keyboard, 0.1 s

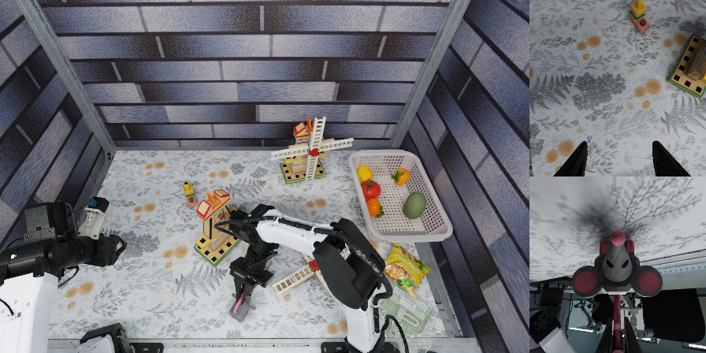R -61 788 240, -34 71 -62, 87 -2 -50, 7. L -383 668 336, 10 82 56, 98 0 -18, 57. Camera 874, 0 77 64, 100 0 0

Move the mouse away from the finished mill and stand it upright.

R> x7 L> x1
